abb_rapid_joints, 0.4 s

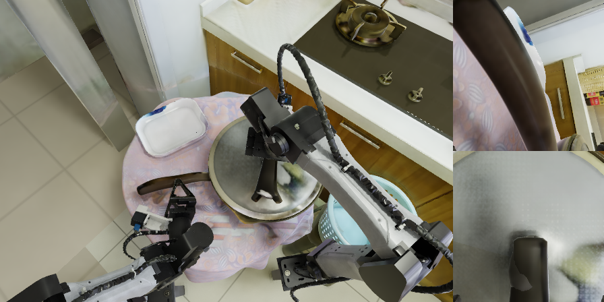R joints 27 82 82 -75 16 43, 282 -160 222, 36 -13 -92, -32 -95 1, 93. L joints -64 71 13 20 -65 -102, 238 107 112, 96 9 -26, 27 -36 89, 93. Camera 2 -6 843, 42 -5 -91, -15 -99 -1
T_ROB_R: MoveAbsJ [26.9,81.7,82.4,-74.6,16.2,43.1], vmax, fine, tool0;
T_ROB_R: g_MoveTo 93.2;
T_ROB_L: MoveAbsJ [-64.2,70.6,13.5,20.1,-64.8,-102.0], vmax, fine, tool0;
T_ROB_L: g_MoveTo 93.2;

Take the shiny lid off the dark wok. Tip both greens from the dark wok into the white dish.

T_ROB_R: MoveAbsJ [27.0,82.0,82.4,-74.3,16.9,43.3], vmax, fine, tool0;
T_ROB_L: MoveAbsJ [-66.1,81.8,14.8,31.1,-72.3,-108.4], vmax, fine, tool0;
